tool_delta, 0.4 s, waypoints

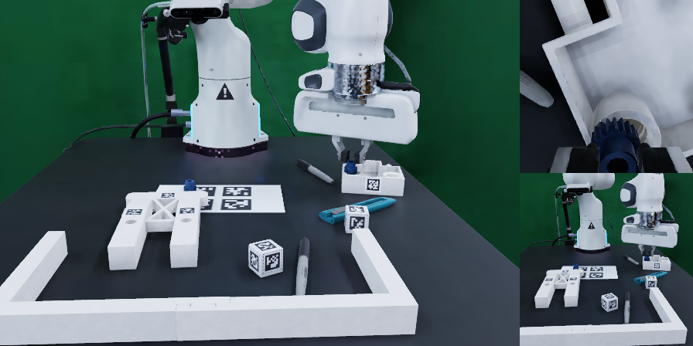R 156 217 795, 4 100 6, 87 0 -49, 14. Camera 279, 0 30 95, 100 -1 0

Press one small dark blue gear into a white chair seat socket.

R497503526500493500495
